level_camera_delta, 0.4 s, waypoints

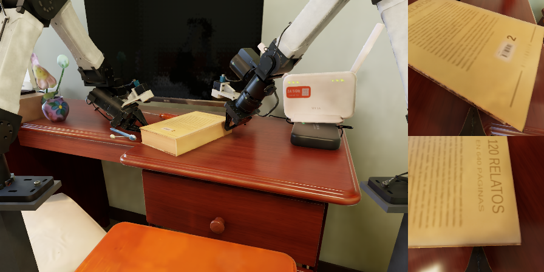R 70 240 747, -44 80 41, 68 0 73, 0. L -174 248 747, 80 58 -18, -21 -1 -98, 0. Camera 273, 0 34 94, 100 1 0

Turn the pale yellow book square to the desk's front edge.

R507499515502481502500 L539491444500495499500
